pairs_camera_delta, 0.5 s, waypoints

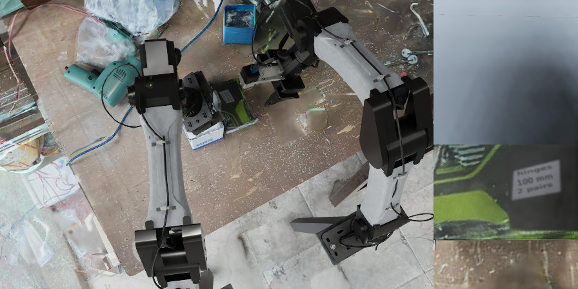R 108 -128 960, -50 41 76, -36 -90 25, 71. L -6 -83 868, 51 -3 86, -38 -90 20, 64. Camera 986, 0 -18 -98

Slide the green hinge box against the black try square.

R: position x=+22 y=-29 z=-58 rotation rx=+2.7 ry=-4.5 rz=+0.8 grip=-1 | L: position x=-8 y=-4 z=-20 rotation rx=+1.9 ry=-0.4 rz=+0.6 grip=+1
